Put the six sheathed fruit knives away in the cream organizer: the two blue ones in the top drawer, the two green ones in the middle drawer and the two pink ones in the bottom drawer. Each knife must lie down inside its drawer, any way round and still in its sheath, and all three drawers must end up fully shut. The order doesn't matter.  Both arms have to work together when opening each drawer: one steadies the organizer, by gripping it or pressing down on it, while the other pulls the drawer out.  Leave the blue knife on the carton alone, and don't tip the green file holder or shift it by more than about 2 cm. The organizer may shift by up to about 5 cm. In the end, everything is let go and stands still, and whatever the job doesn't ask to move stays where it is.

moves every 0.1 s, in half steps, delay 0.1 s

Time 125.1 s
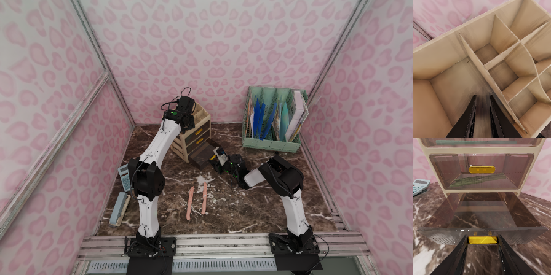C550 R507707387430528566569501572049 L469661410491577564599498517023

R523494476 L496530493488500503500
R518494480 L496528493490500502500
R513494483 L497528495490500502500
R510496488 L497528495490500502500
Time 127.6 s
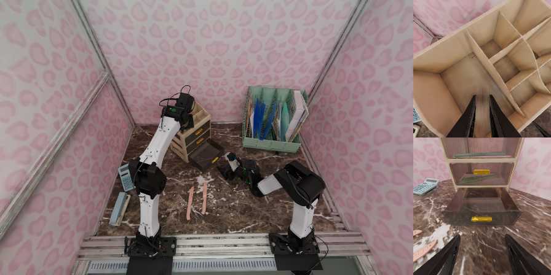C550 R521701376430528566569501573075 L468659405488581558599502517023

R533472503 L516350441537500500500
R529480502 L514348433537500500500
R518498498493496495500 L506378452531498499500
R514506497493496495500 L513418446518502498500
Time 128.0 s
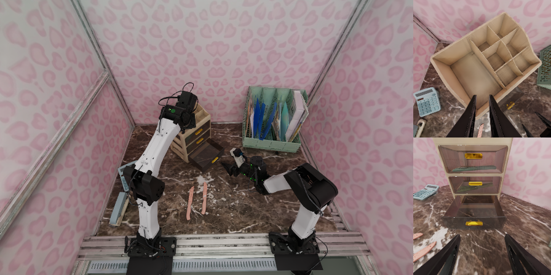C550 R526694378430524567569500572075 L472647398489576564599502514023

R512508497493496495500 L523452439507506496500
R510506498493498497500 L521458448505506497500
R508504500 L530462440505508495500
R504504499 L535468437505510493500
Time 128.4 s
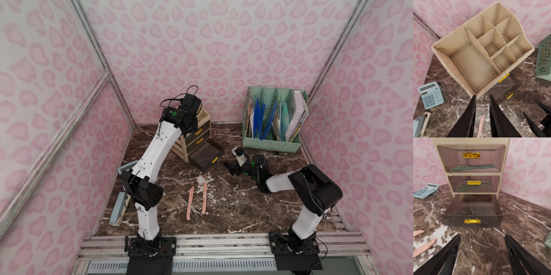C550 R528693378430526566568500573075 L475647389490579560599505510023

R502504500 L539480426500512492500
R502504500 L532468444504508491500
L529476448506506488500
L525488447508504488500
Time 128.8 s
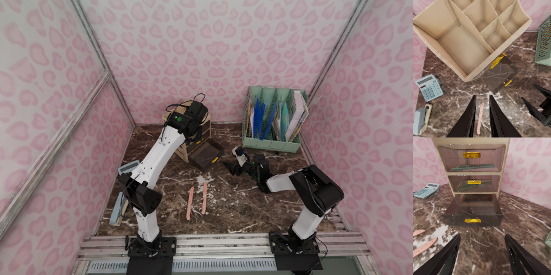C550 R528693378429527565568501573075 L480651380493584554600506504023

R502504502 L529502436506506488500
R502504502 L530480459513506487500
L532478468517504484500
L528488471517502484500
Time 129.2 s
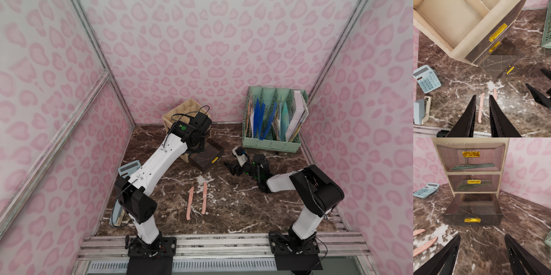C550 R528694378429528565568501573075 L482660370493588546600508501023

L528506459515500484500
L528490471517500484500
L531490475518500482500
L532494477520500481500
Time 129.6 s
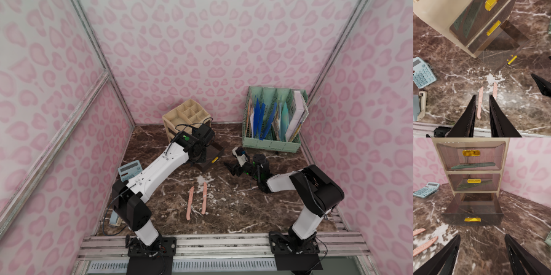C550 R528694377429528565568501573075 L484668361493590542600508499023

L529510465517500484500
L530496477517500484500
L531496483518500482500
L531500481518498482500
